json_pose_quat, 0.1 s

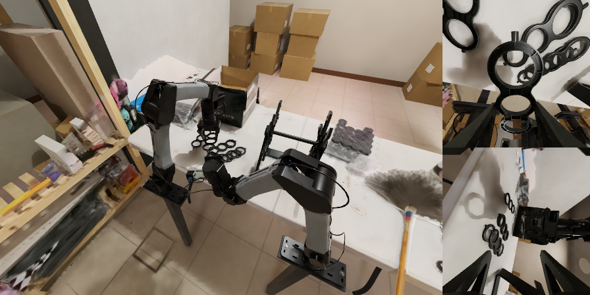R 154 154 124, 74 61 -28, 19 20 96, 79. L 277 231 121, -18 -14 -97, 36 -93 7, 59. Camera -276 -107 706, 63 32 -71, 45 -89 0
{"right": {"position": [0.154, 0.154, 0.124], "rotation": [0.265, 0.331, 0.727, 0.540], "gripper": 0.079}, "left": {"position": [0.277, 0.231, 0.121], "rotation": [0.054, 0.977, 0.179, -0.100], "gripper": 0.059}}

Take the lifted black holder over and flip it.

{"right": {"gripper": 0.078}, "left": {"position": [0.243, 0.224, 0.141], "rotation": [0.084, 0.945, 0.296, -0.109], "gripper": 0.048}}
